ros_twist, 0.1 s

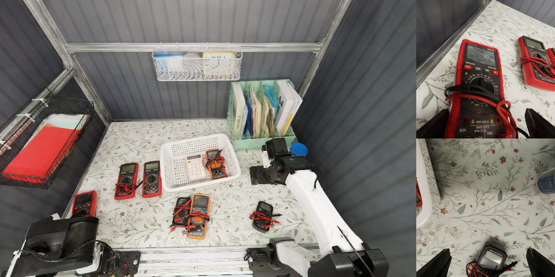R 263 -292 150, 33 -1 -94, 0 -100 1, 87. L 124 448 69, 87 11 -49, 27 -92 27, 86. Camera -52 -58 798, 63 -1 -77, -2 -100 0

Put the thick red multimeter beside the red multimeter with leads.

right_twist: {linear: {x: 0.000, y: 0.000, z: 0.000}, angular: {x: 0.00, y: 0.00, z: 0.00}}
right_gripper: {position: 0.087}
left_twist: {linear: {x: 0.044, y: 0.000, z: -0.055}, angular: {x: 0.02, y: 0.01, z: -0.02}}
left_gripper: {position: 0.087}
